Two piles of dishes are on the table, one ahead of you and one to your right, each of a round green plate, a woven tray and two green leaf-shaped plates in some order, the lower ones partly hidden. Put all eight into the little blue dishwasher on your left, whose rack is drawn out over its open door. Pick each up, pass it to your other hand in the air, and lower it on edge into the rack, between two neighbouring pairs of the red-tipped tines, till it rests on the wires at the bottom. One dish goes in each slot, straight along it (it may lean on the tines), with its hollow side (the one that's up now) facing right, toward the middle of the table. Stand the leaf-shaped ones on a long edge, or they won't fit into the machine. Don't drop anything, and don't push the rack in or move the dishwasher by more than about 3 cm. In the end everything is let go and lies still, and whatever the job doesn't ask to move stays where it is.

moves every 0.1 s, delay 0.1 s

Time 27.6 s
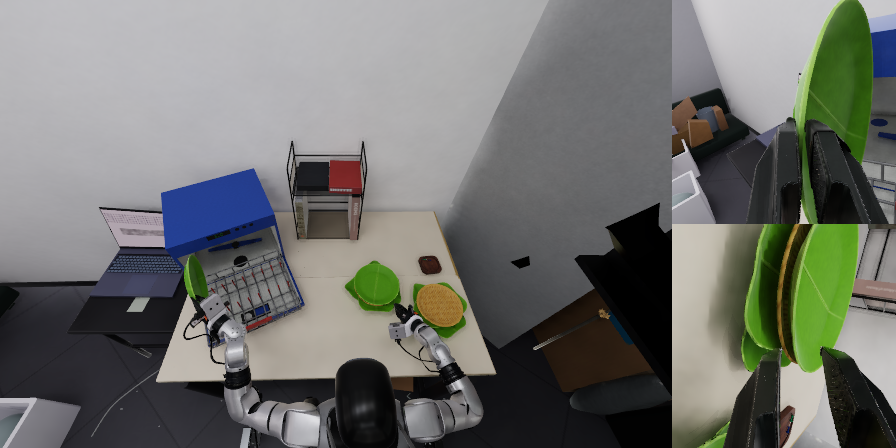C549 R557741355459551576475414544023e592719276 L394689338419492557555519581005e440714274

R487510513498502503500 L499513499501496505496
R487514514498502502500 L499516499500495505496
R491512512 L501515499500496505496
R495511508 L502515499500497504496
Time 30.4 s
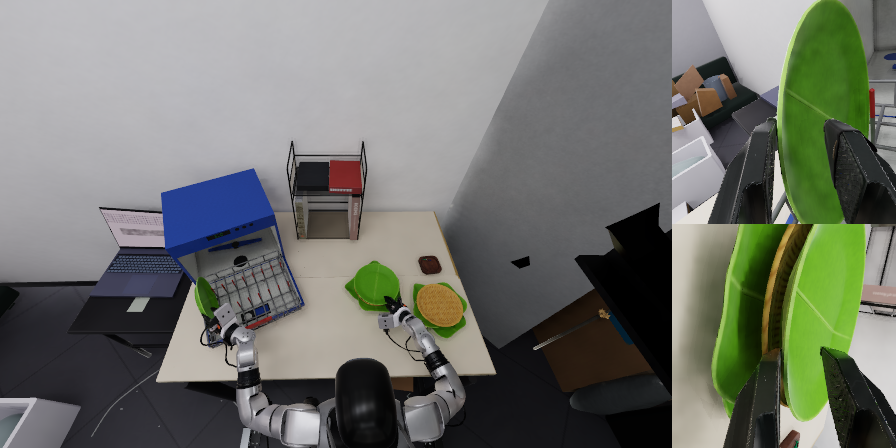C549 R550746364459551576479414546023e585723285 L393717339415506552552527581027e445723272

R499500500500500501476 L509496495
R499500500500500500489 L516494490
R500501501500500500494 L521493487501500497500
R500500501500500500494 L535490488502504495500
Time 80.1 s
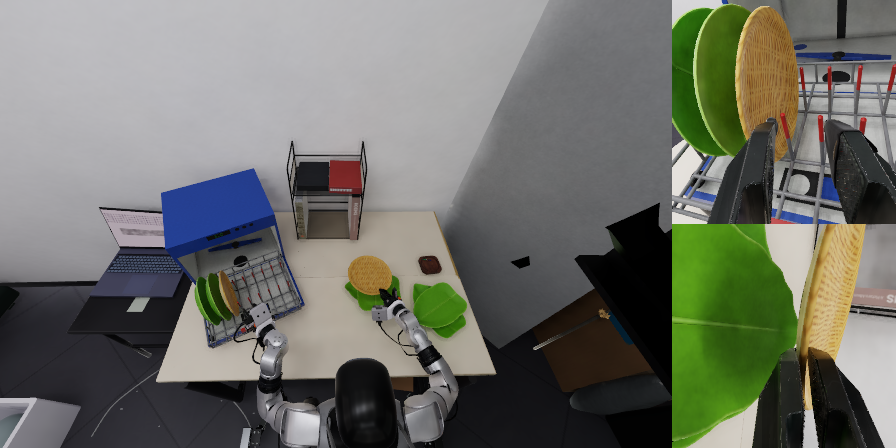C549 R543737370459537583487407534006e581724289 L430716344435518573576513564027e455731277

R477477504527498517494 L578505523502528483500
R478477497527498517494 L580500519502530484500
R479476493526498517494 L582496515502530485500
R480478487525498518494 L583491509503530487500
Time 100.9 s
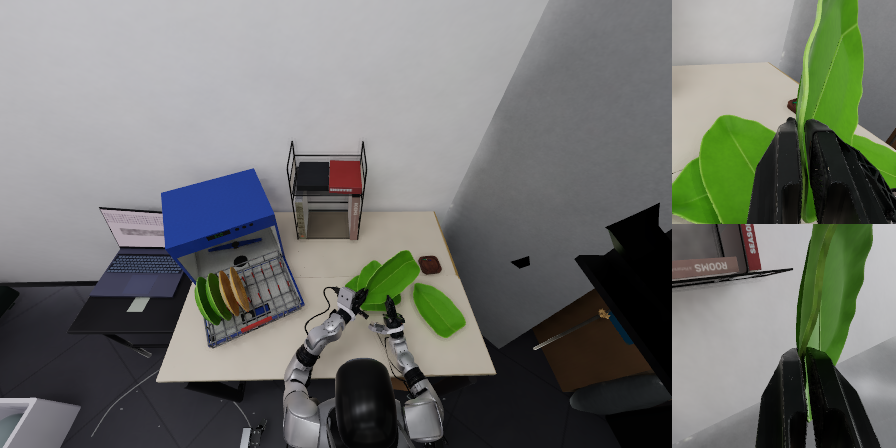C549 R547723357477445580513416447004e572736277 L528709356563507577576475440005e471728295

L506499497
R500500500500500500520 L506499497
R500500500500500500520 L506499497
R502506495500500500514 L507499497
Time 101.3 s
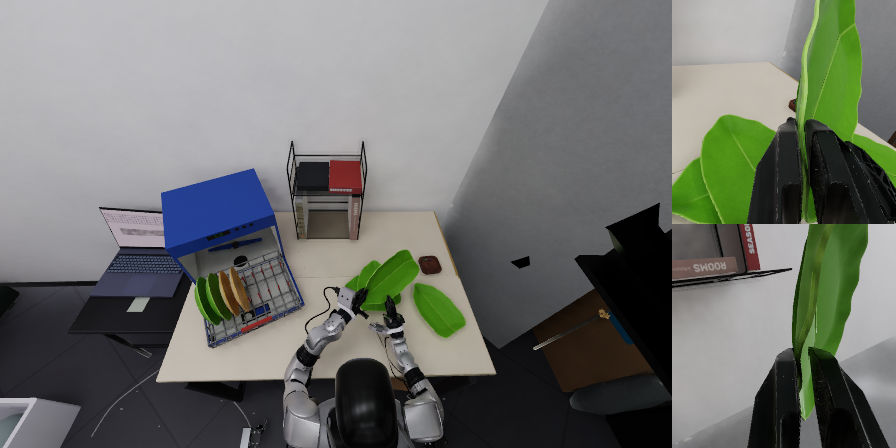C549 R547722357477445580514417447015e572736277 L528710357563507578576476440005e471728295

R505512490 L508497496499503498496
R506519486497498498500 L498499501500499500496
R506524485494495495500 L490500505500495502496
R500521496490488490500 L478501512500489504496
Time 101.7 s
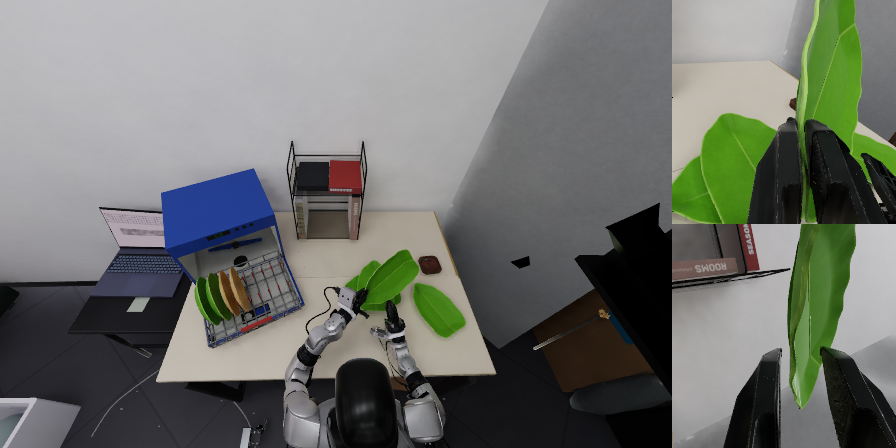C549 R549726353475445580514416447023e573736275 L528710357562508578577476441005e471728295

R494517507486484487500 L467502517501484506496
R491516513483482483500 L454502521501478509496
R493516513481483482500 L445502522501474510496
R498516511481485480500 L438500520502471511496
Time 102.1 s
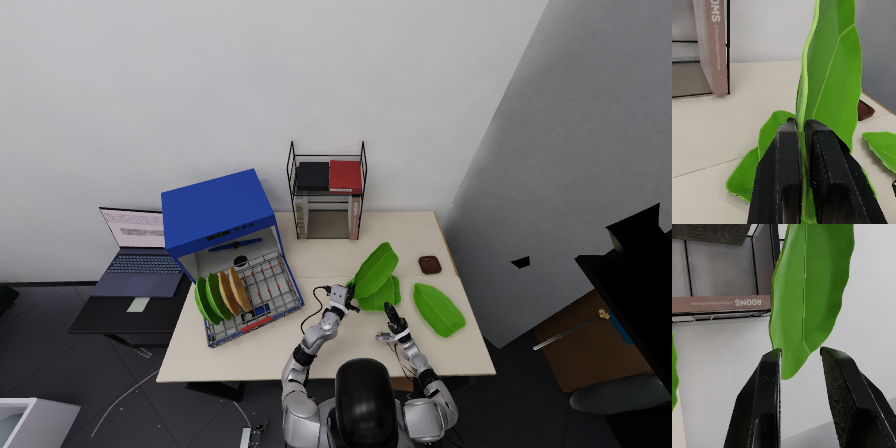C549 R546730354450462578507408461023e581730277 L514712363542513590590484460005e469728295

R502516508480487479500 L434497517502471511496
R508516505481489478500 L431494511503470511496
R513515502481490477500 L430492507503470511496
R519515501481493476500 L430489501503470511496
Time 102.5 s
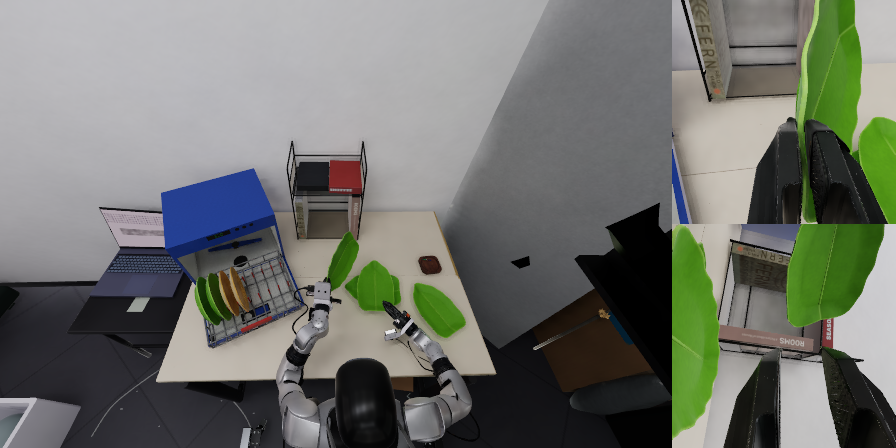C549 R545734356430495571486403479023e588721282 L491712368506515599600499494005e465727294

R524515500482495475500 L430488497503469511496
R527517505483498475500 L431486490503469510496
R530519510483500474500 L431484486504469510496
R533519511484502476500 L434481480504469510496
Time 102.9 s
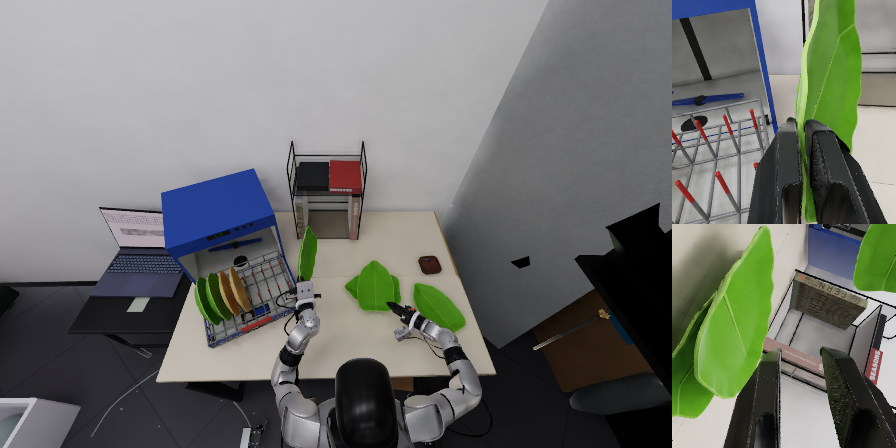C549 R551739357427530561457410494023e591711286 L466708366468510594594512531005e461725293

R536519510485504477500 L436480476504469510496
R535515507488506481500 L444481473504472510496
R532510506490506484500 L450482472504474509496
R526506504492505488500 L462489475503479507496
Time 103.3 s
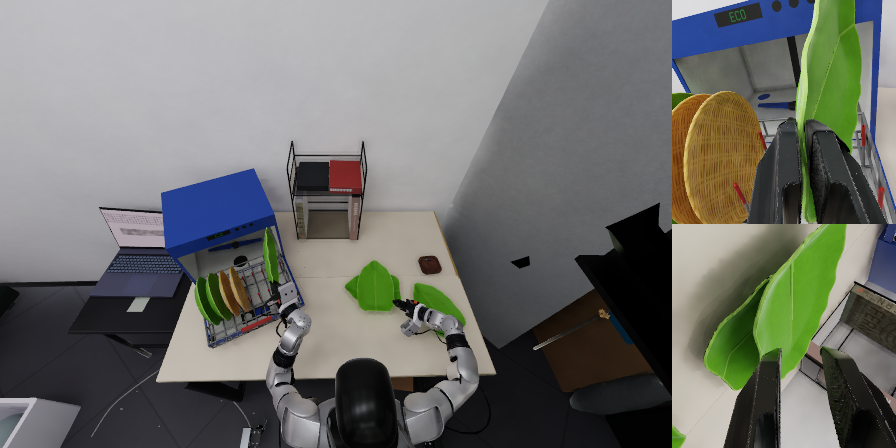C549 R559744360439556555435424505023e590706293 L445701358436500577575521563005e458724292

R523502504495505491500 L469494477503482506496
R516502502497505495500 L478501482502487505496
R512500503499504498500 L484504486502490504496e502509492
R509497504500504499500 L492503493502495502496e504507496
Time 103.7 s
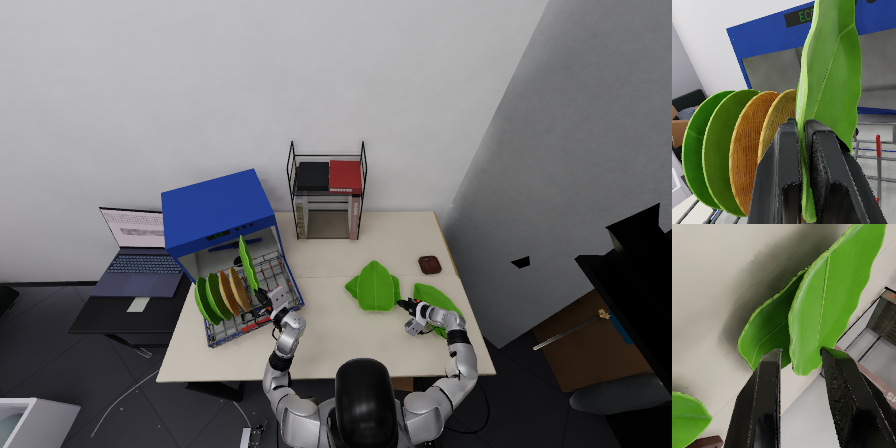C549 R563746360445565552428431511023e589704295 L435701350422494563560524576005e457725290

R509496504500504500500 L497500496502497501496
R507496504501503500500 L499497498
R507496504501503500500
R507496504501503500500
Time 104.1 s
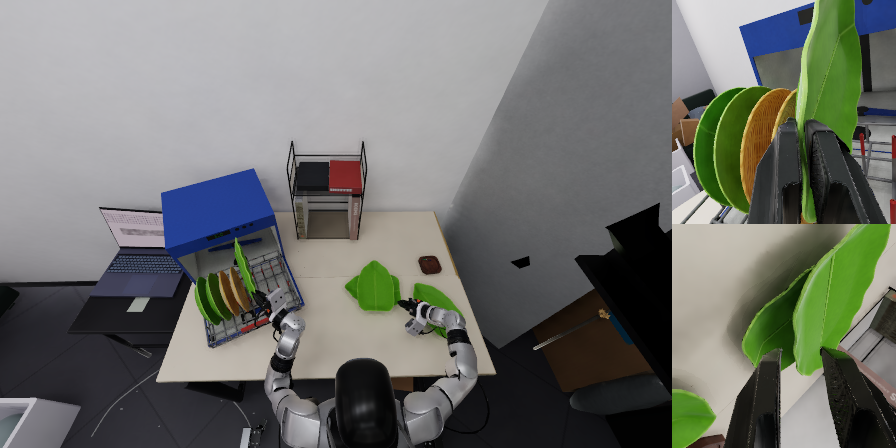C549 R564746360446566552428432512023e589704295 L433701349420492560557524579005e458727289

R507496504501503500500
R507496504501503500500
R507496504501504500500
R507496504501504500500
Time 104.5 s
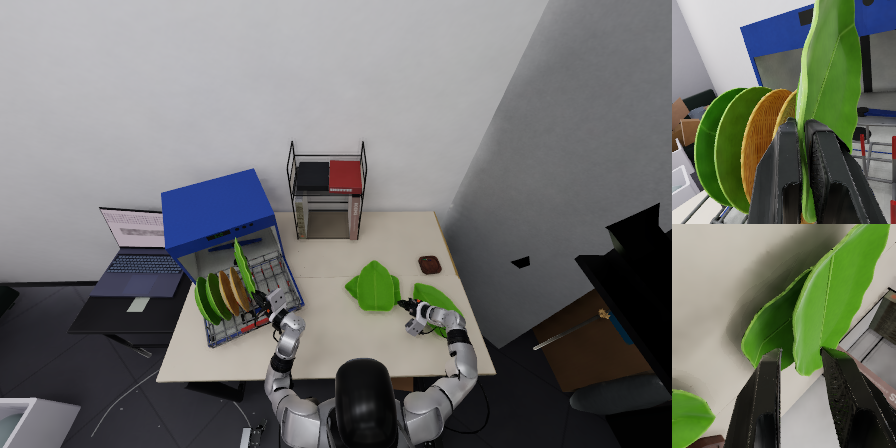C549 R564746360446566552428432511023e589704295 L433701349420492559556524579005e458727289

R507495505501504500500
R507494506502503501500
R507494505502503501500
R508496504501503500500
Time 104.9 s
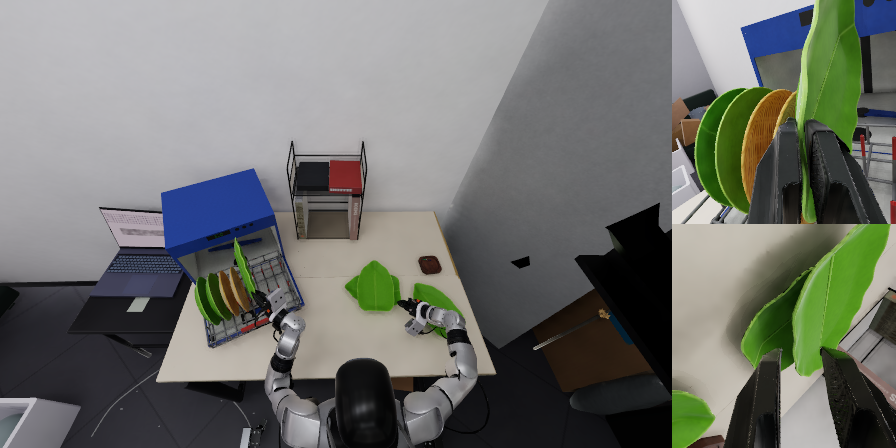C549 R564746360446566552428432511023e589704295 L433701349420492559556524579005e458727289

R507496504501504500500
R508496504501504500500
R507496504501504500500
R507494505501504500500
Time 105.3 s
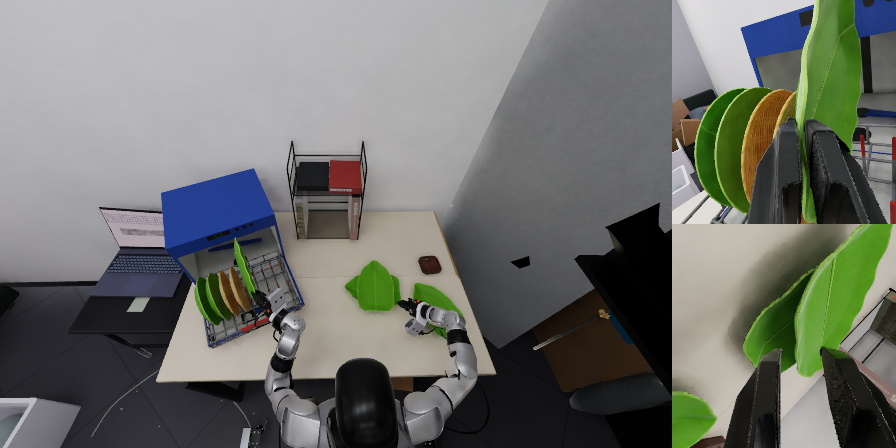C549 R564747360446566552428432512023e589704295 L433701349420492559556524579005e458727289

R507494505501503500500
R507494505502503501500
R508495504502503501500
R508497503501504500500
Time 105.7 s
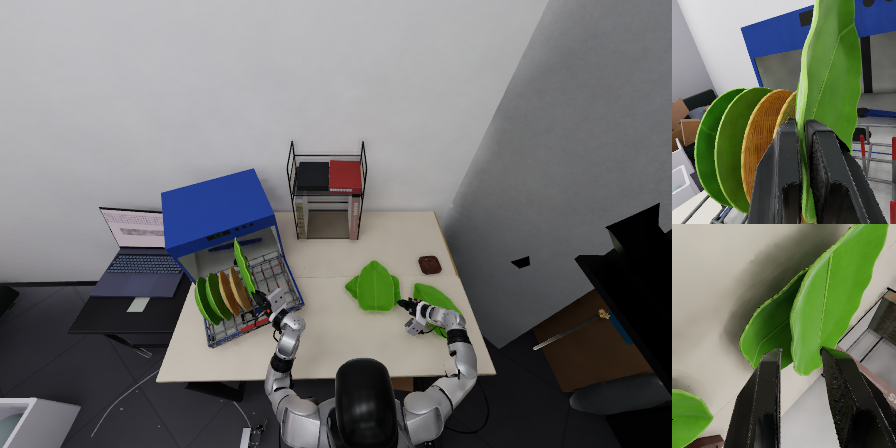C549 R563746360446566552428432511023e588704295 L433701349420492559556524579005e458727289

R508497504501504500500
R508495505501504500500
R508494505502504500500
R508494505501504500500
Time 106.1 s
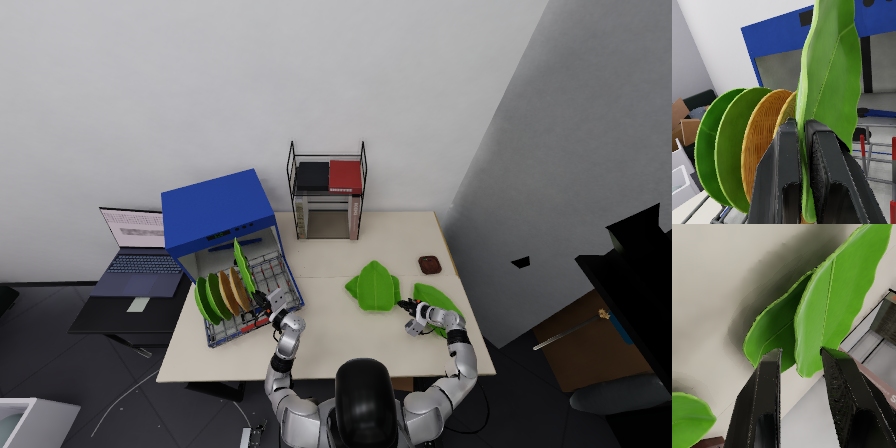C549 R564746360446566552428432511023e589704295 L433701349420492559556524579005e458727289

R507494505501504500500
R507494505502504501500
R507494505502504501500
R507494505502503501500
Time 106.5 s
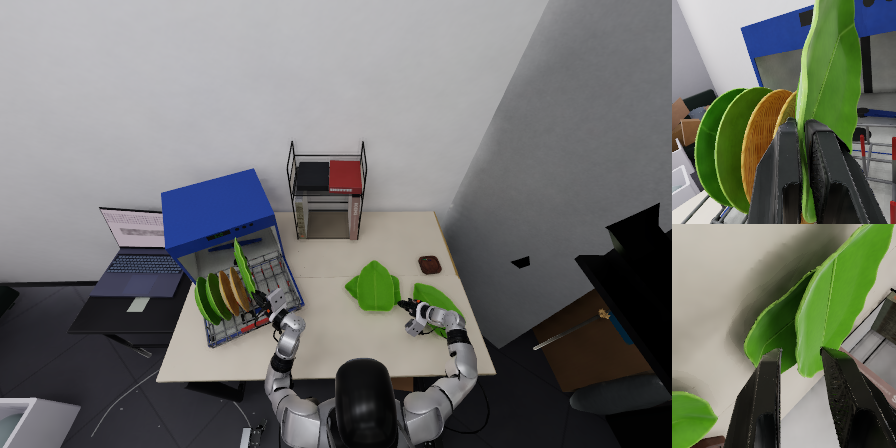C549 R564747360446567552427432512023e589704295 L433701349420492559556524579005e458727289

R507493506502503501500
R508494505501503500500
R508496504501504500500
R507496504501503500500
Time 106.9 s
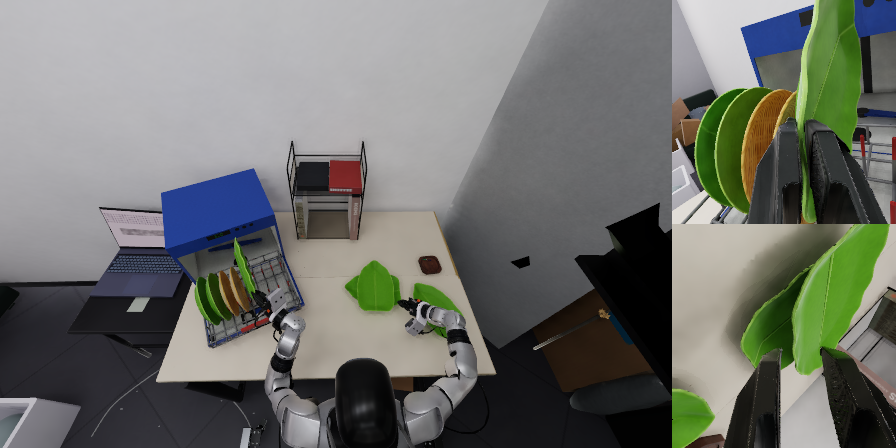C549 R564746360446566552428432511023e589704295 L433701349420492559556524579005e458727289

R507496504501504500500
R507495505501504500500
R507495504501504500500
R507494505502503501500
